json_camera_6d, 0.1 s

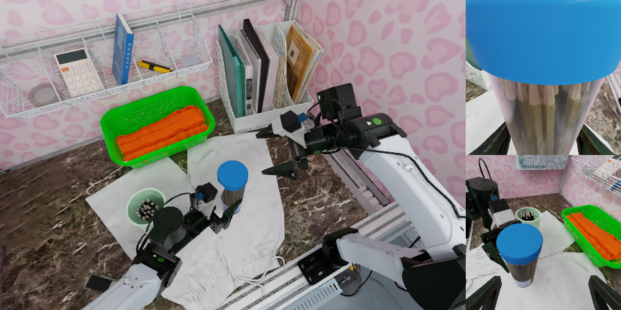R 71 -5 534, -94 23 26, -9 -88 47, 93. L -9 100 600, 71 -51 48, 70 60 -39, 67. Camera 744, 0 -53 -85
{"right": {"position": [0.071, -0.005, 0.534], "rotation": [-0.339, -0.417, -0.843, -0.087, -0.879, 0.469], "gripper": 0.093}, "left": {"position": [-0.009, 0.100, 0.600], "rotation": [0.086, -0.617, -0.782, 0.699, 0.597, -0.394], "gripper": 0.067}}

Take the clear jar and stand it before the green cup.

{"right": {"position": [0.098, 0.006, 0.551], "rotation": [-0.413, -0.501, -0.761, 0.032, -0.843, 0.537], "gripper": 0.093}, "left": {"position": [-0.037, 0.109, 0.553], "rotation": [0.047, -0.521, -0.852, 0.687, 0.636, -0.351], "gripper": 0.055}}
